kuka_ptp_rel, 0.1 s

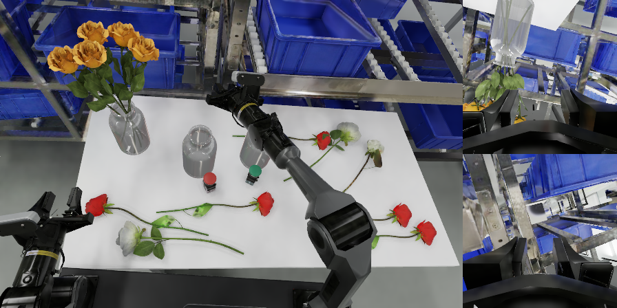R joints 29 114 -89 1 2 19, 522 -15 257, 83 43 -35, -34 89 30, 29. L joints 4 11 -9 7 17 -19, 189 325 211, 96 13 -24, -18 96 -22, 48. Camera -2 15 845, 48 -9 -88, 5 -99 13

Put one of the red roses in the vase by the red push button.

R: PTP_REL {A1 -2.33, A2 -0.41, A3 -0.76, A4 -0.23, A5 4.29, A6 2.78}
R: GRIP(30.0)
L: GRIP(48.3)
